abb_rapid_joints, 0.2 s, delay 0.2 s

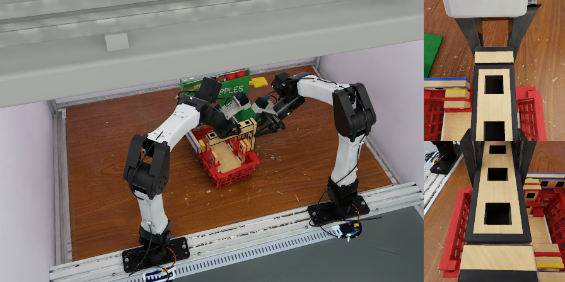R joints 15 99 74 -62 -60 -86, 276 -94 169, -16 84 -51, 98 18 -1, 31. L joints -41 90 79 -41 26 29, 261 -18 217, 13 -70 -71, -98 -19 0, 31. Camera -598 311 1164, 65 -19 -74, -27 -96 1
T_ROB_R: MoveAbsJ [14.5,98.9,73.6,-61.8,-60.1,-85.6], vmax, fine, tool0;
T_ROB_R: g_MoveTo 30.7;
T_ROB_L: MoveAbsJ [-40.8,89.6,78.7,-40.7,25.9,28.6], vmax, fine, tool0;
T_ROB_L: g_MoveTo 31.4;

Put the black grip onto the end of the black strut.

T_ROB_R: MoveAbsJ [15.5,98.8,73.5,-61.3,-61.0,-85.3], vmax, fine, tool0;
T_ROB_R: g_MoveTo 0.0;
T_ROB_L: MoveAbsJ [-42.0,89.8,79.4,-35.7,27.4,28.5], vmax, fine, tool0;
T_ROB_L: g_MoveTo 21.4;
